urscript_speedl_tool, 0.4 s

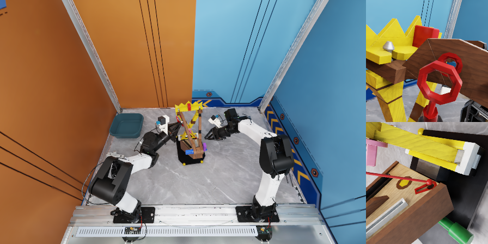R 139 755 508, -77 64 5, 61 71 36, 38. L -28 617 507, 73 -17 67, 64 -20 -74, 9. Camera 876, -1 76 64, 100 1 0

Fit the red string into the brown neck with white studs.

speedl(in_tool([0.000, 0.000, 0.000, 0.00, 0.00, 0.00]), a=5) # right
rq_move(153) # right
speedl(in_tool([0.001, 0.000, 0.002, 0.00, 0.00, 0.00]), a=5) # left
rq_move(255) # left
